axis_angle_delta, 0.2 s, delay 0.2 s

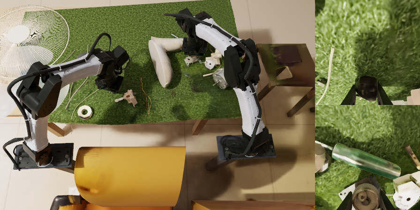R 422 -225 33, 8 -16 -98, -22 -97 13, 36. L 277 140 16, -1 1 -100, -33 -94 0, 28. Camera -168 -25 1036, 34 -2 -94, -5 -100 1

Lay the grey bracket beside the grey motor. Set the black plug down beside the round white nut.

right position: 0.0 0.7 4.0; rotation: -0.59 0.45 -0.68 0.8; gripper: 0.0
left position: -0.9 1.4 3.4; rotation: 0.81 -0.20 -0.54 3.8; gripper: 0.0
